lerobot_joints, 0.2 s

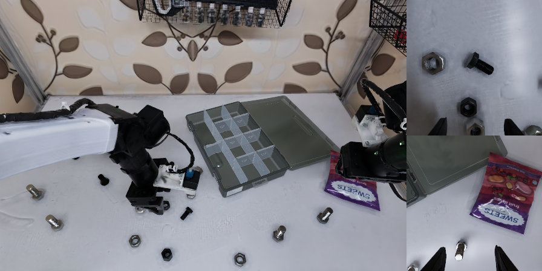R joints -8 74 58 -50 1 0, 296 -345 142, 40 -6 -91, -14 -99 0, 49. L joints -33 110 77 -54 16 67, 286 74 51, -10 -26 -96, -98 18 5, 56. Camera 10 -13 571, 68 -2 -74, -3 -100 0
{"right_j1.pos": -7.5, "right_j2.pos": 74.4, "right_j3.pos": 58.4, "right_j4.pos": -50.0, "right_j5.pos": 0.7, "right_j6.pos": 0.4, "right_grip.pos": 53, "left_j1.pos": -32.7, "left_j2.pos": 109.8, "left_j3.pos": 77.3, "left_j4.pos": -54.5, "left_j5.pos": 15.6, "left_j6.pos": 67.4, "left_grip.pos": 59}

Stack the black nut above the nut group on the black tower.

{"right_j1.pos": -7.5, "right_j2.pos": 74.4, "right_j3.pos": 58.4, "right_j4.pos": -50.0, "right_j5.pos": 0.7, "right_j6.pos": 0.4, "right_grip.pos": 53, "left_j1.pos": -33.0, "left_j2.pos": 109.8, "left_j3.pos": 77.5, "left_j4.pos": -53.7, "left_j5.pos": 12.6, "left_j6.pos": 67.3, "left_grip.pos": 60}
